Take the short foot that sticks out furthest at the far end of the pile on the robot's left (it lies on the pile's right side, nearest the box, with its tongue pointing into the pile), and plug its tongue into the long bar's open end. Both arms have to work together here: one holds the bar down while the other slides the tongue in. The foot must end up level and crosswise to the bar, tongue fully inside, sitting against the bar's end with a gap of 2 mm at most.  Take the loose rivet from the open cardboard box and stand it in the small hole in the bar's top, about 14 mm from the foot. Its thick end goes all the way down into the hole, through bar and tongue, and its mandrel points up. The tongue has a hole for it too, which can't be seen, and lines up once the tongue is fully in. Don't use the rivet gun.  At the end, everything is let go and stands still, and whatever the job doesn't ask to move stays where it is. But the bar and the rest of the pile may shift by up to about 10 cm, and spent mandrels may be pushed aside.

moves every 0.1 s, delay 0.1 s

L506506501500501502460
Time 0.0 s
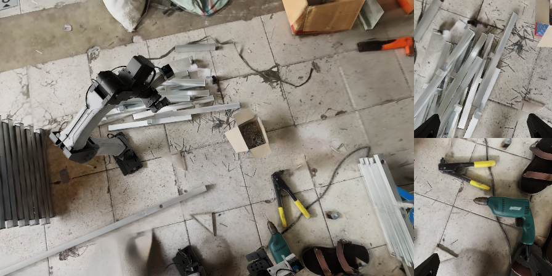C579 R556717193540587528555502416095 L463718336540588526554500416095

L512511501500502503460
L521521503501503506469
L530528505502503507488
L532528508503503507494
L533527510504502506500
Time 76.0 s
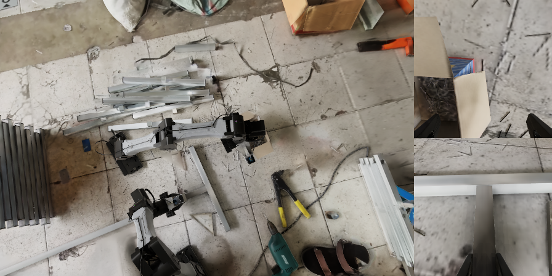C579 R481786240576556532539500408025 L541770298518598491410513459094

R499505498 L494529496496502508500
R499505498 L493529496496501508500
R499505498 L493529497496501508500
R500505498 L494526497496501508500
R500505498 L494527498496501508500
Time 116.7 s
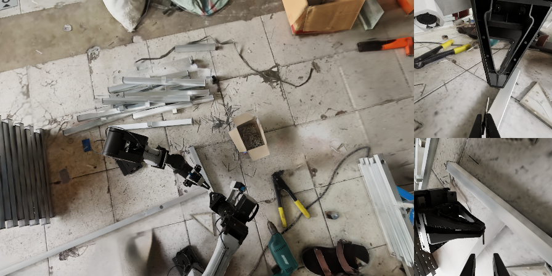C579 R509765243458575551560565454020 L507769250579520442441501419006

R507504514514511491500
R508500516512508492500
R506499517510506494500
R505500516508504495500
R502501514506503496500
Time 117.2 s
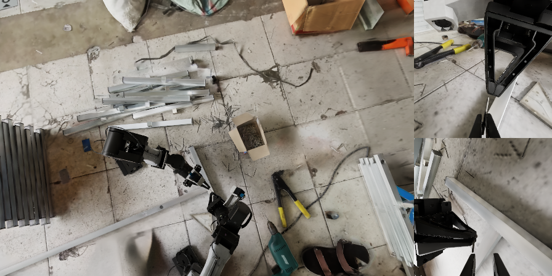C579 R510768244470571563560566454020 L507769250579520442441501419006

R500502513505502496500
R499501513504501497500
R499499512504500497495 L500498499
R499497511504499498495 L500496499
R499497510504498498500 L500495498
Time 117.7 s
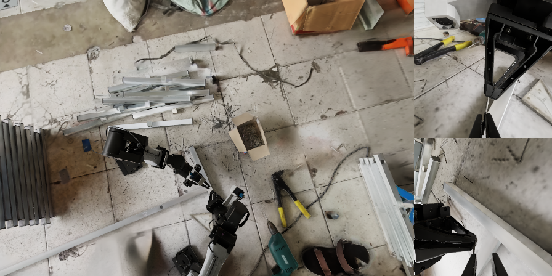C579 R510770245474571565559565453016 L507771250580522444442500418006

R500498510504498498500 L499495498
R500497509504498498500 L499495498
R500498509503499498500 L499495498
R499498508503499499495 L499495497
R499499506 L498496496
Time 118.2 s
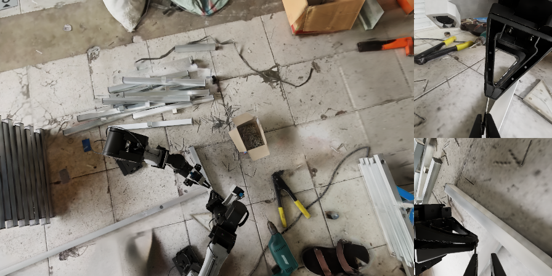C579 R510769246475570566560565454014 L507771251580522444443500418006

R499499505 L498496495
R499500504 L498496495499502498494
R499500504 L498495495499502498494
R499500504 L498495495499502498494
R499500504 L498496495
R499500504 L498496495
R499500504 L498495495
R499499504 L498495495
R499499504 L498495495
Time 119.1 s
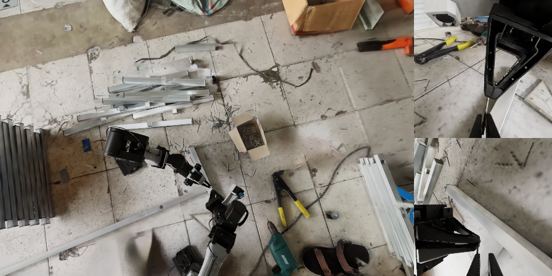C579 R510769247475570567560565454010 L508771251580522445443500418006

R499500504501498500489 L498495495
R499500504501498500489 L498496495
R501501502 L498495496
R503502502 L498495496
R502502502 L498495496
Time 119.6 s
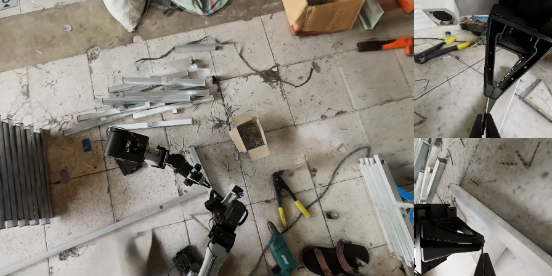C579 R509769248473569568560567456000 L507771251580522445443500418006

R503502502 L499495496
R503502502 L499495496
R503502502 L499495496
R503502502 L499495496
R503502502 L499495496
R503502502 L499495496
R503502502 L499495496
R503502502 L499495496
R503502502 L499495496
R503502502 L499495496499502498517
R503502502 L499495496499502498517
R503502501 L499496497499501499513
R501502499 L504507511501495504500
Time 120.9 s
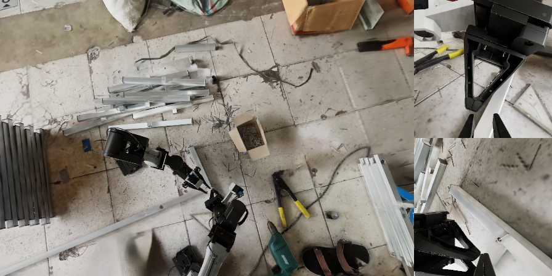C579 R510769248474568568561567457000 L506767246577515438437502422022

L507513515502493506500
L506513515502493506500
L502512515502494506500
L497510512502496506500
R499502498496501499500 L489508514502499505500
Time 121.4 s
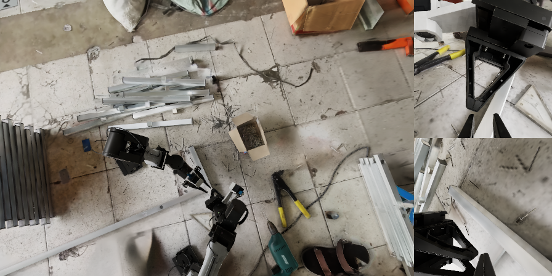C579 R510769249474569568562566457000 L506768248578516440439502421022

R498502498494501497500 L481507516503502505500
R496503498489501493500 L476513519506507508500
R495505498485501490500 L473516517508513510500
R495507496481502487500 L470522514511519512500
R497511493478503486500 L466529511512523515500
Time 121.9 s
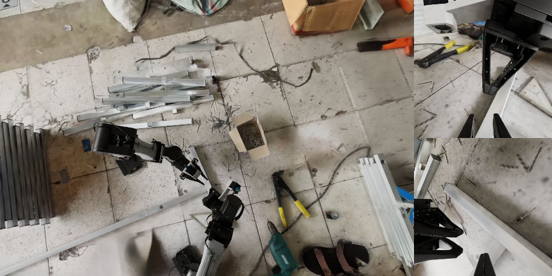C579 R508768250478574563566559454000 L503766256578520440439502421022

R499512490476505485500 L465531508512524516500
R501513489476505485500 L466528505510524515500
R502511488481506488500 L469523501507520512500
R503511487480506488500 L471520498505517511500
R502510487479506486500 L474516497503514509500
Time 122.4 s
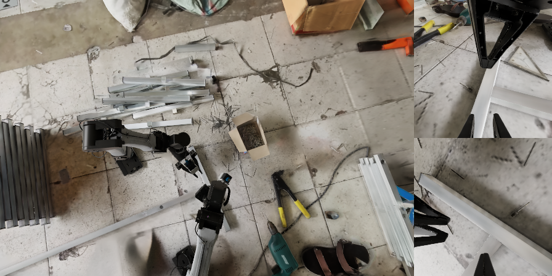C579 R505770251493590543577532444000 L496773263560539430423504436022

R500509490478505485500 L481510497502510506500
R500509488479505485500 L486505497500508504500
R503509485483506488500 L489503496499506503500
R504508484486506490500 L492501496499504502500
R505508486491505494500 L493500496499504502500
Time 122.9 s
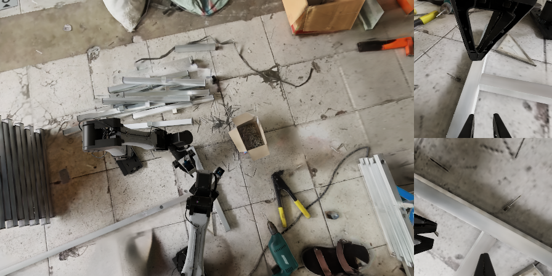C579 R503772251508597523579508440000 L492776264552544427418501442022

R503507489494504496500 L493500496498503502500
R502507491496504497500 L495499497498503501500
R501508492496504498500 L496499498
R500509492496503498500 L498500499
R500511492496503499500
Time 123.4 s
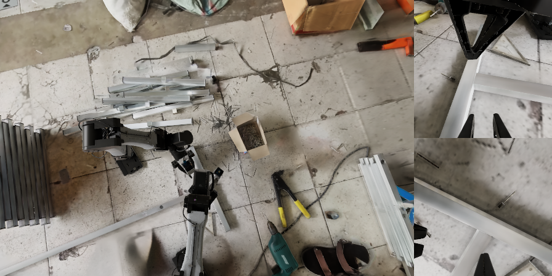C579 R503772250512597520579503438000 L490776263549543425417499445022

R500510492497503499500
R500510492497503499500
R501509492497503499500
R501509493497503499500
R501508493497503499500
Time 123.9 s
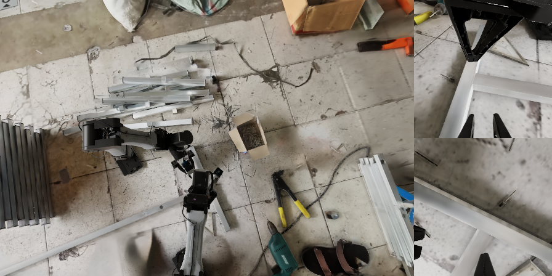C579 R503773250512597519578502438000 L490776263549543424416499445022

R502508493497503499500
R501507494497502499500
R501505495
R501502497
hold
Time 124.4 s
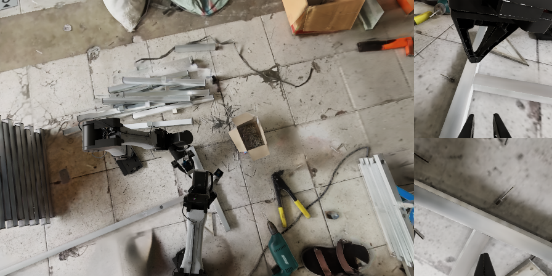C579 R503775248513598516577500436000 L490776263549543424416499445022

hold
hold
R501494499501500501520
R502488498501499502520
R507477493505498507514 L502499499501497503494
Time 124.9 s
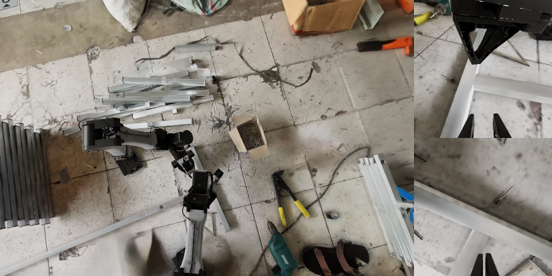C579 R503775248514598516577500436012 L490775263549543424416500445022

R512466489508497512500 L503497499502495505494
R517456487513497518500 L508494498505490509500
R516455484515494522500 L513491497507485513500
R512458483515492524500 L517490496508482516500
R508460483515489525500 L518494498509478519500
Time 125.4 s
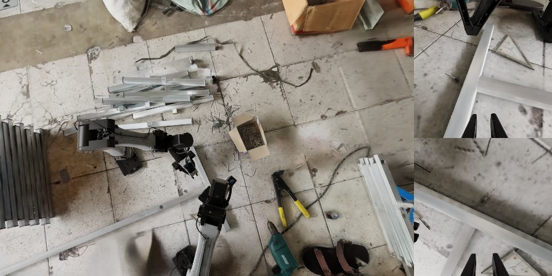C579 R512765243500597525573517434019 L493773261552549430421497439017

R505457485517488525500 L516499501509476522500
R505453487519488525500 L515501502510475523500
R504452487520488524500 L514502503510474523500
R502452487520488524500 L513504504511474523500
R497462491517489521500 L511510505511474524500
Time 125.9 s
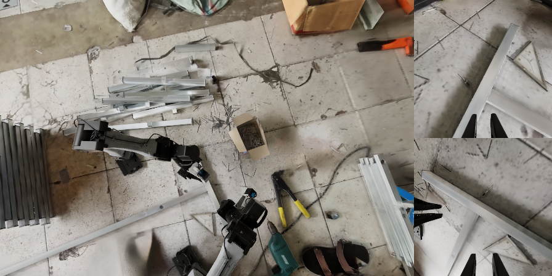C579 R522753235474588539567546441019 L501768258555565448438490422017

R493471494514490518500 L510514505511474524500
R488479498511492513500 L509515506512474524500
R488482501509493509500 L508514505512474523500
R490485503508495506500 L508513505512474523500
R493486504507497504500 L506514505512475523500
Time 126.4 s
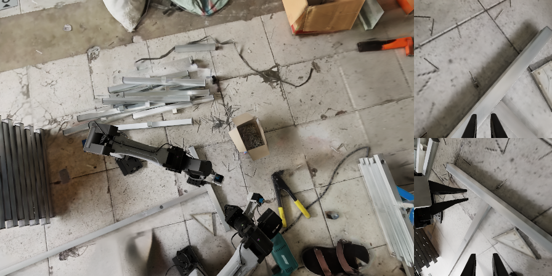C579 R523747232459579545563560451019 L508769257548582469464487408017

R495487504506498504500 L505516506513475523500
R495488504506499503500 L502516506513477521500
R496490503505499503500 L496515507511482518500
R498494502503500502500 L493513508510484516500
R499495501 L493512508510486514500
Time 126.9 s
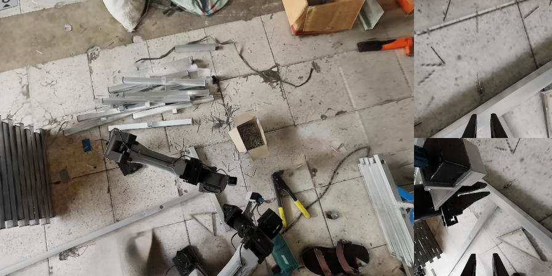C579 R521745233456576547562564455019 L514772255534593487490490401017

R500497501 L497511505510487513500
L496511503509489512500
L495511504509490512500
L494512505509490511500
L493510505508493509500
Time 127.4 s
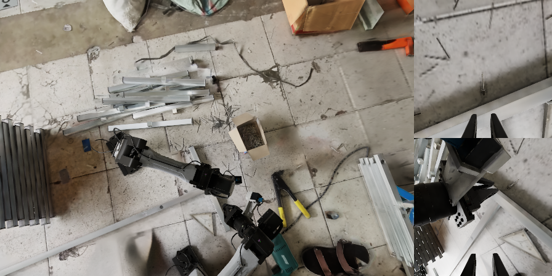C579 R521744233455575548561565455019 L516773255525597495504494400017

L491509505507495507500
L490507505506498505500
L493505504506499504500
L494504503506499503500
L494505503506499503500
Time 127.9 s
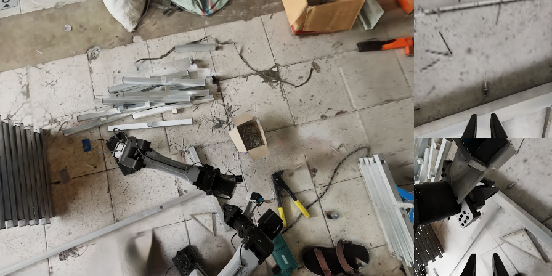C579 R521744233455575548561565455019 L515775256521598498508496400017

L495504503505499503500
L497504503503499502500
L499502503
hold
hold
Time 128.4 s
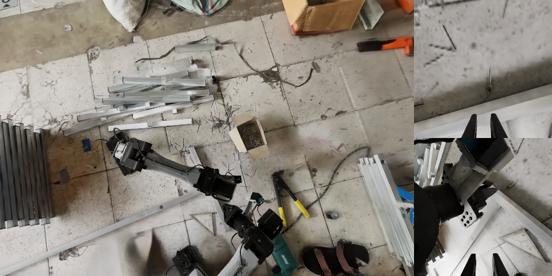C579 R521744233455575548561565455019 L514776256518598503509501400017

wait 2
L503505498
L505511497
L508518495499501498500
L510521494
L510520494499501497500
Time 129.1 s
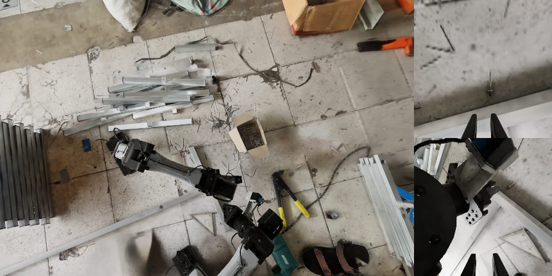C579 R521744233455575548561565455019 L515778256518598503509501400017

L507517495
L505516496
L503515496
L501515497
L500516497
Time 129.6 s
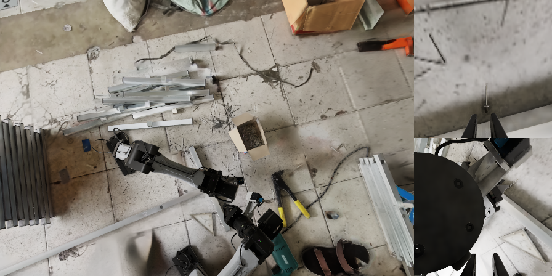C579 R521744233455575548561565455019 L518783255520598502509500400017

L500514498
L500514498
L499514498
L498512498
L498509499
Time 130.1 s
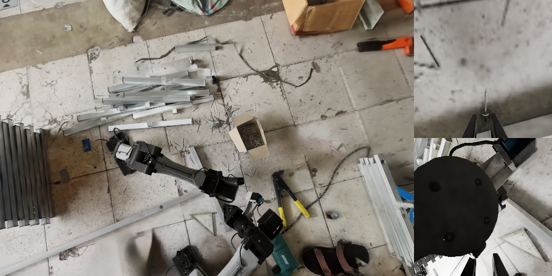C579 R521744233455575548561565455019 L518786255520598502509500400017

L498507499
L498506499
L498506499
L497506499
L498505499
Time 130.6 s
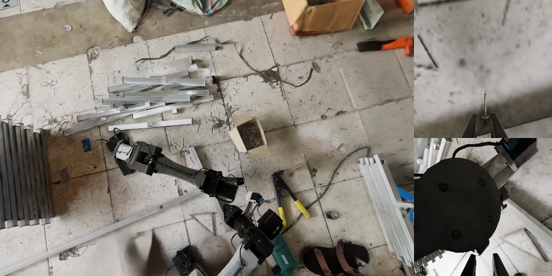C579 R521744233455575548561565455019 L518787255520598502509500400017

L499504499
hold
hold
hold
hold
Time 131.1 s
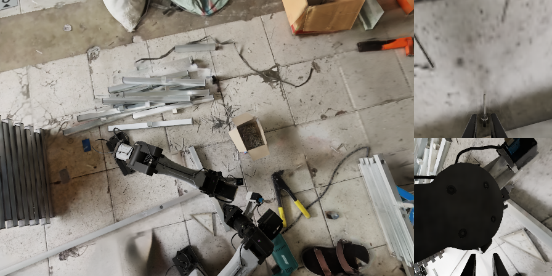C579 R521744233455575548561565455019 L518788254520598502509500400017

hold
L499502500
L499503500
L500505499
L500505499
L500504499
L500503500
L501502500
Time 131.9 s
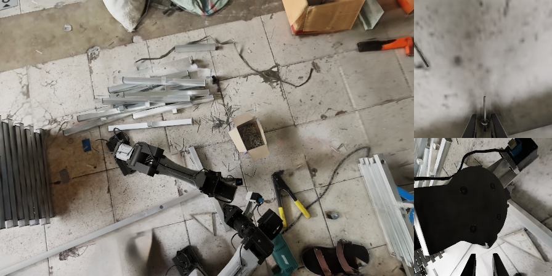C579 R521744233455575548561565455019 L517790254519598502509501400017

L501502500
L501503500
L500503500
L500504500
L500503500
L500503500
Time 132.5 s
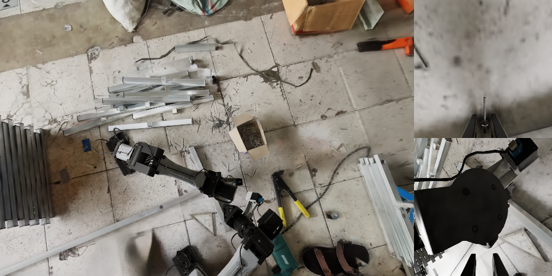C579 R521744233455575548561565455019 L517791254520598503508501400017

L500504500
L500504500
L500504500
L500503500
L500503500
L500503500
L500504500499500499484
L500503500499500499484
L500503499498500500495
L500503498498500500495
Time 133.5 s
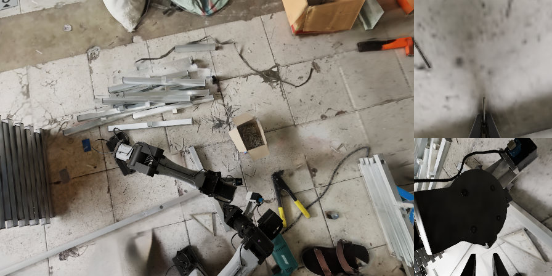C579 R521744233455575548561565455019 L517791255521598504509502400006

L499504498498500500495
L499503498
L499503498
L500504498
L499504498
L499504498
L499503498
L499503498
L499504498
L499501498
L499499498
L499487498
L500476498
L499462498498502499495
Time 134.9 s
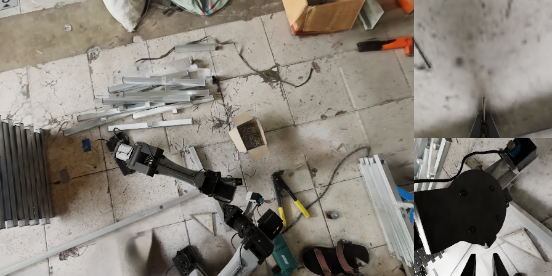C579 R521744233455575548561565455019 L517791255521598504509502400006

L500448497497503496495
L498446497495507489495
L495446496494510483495
L492453495492514479495
L495462491492516476495
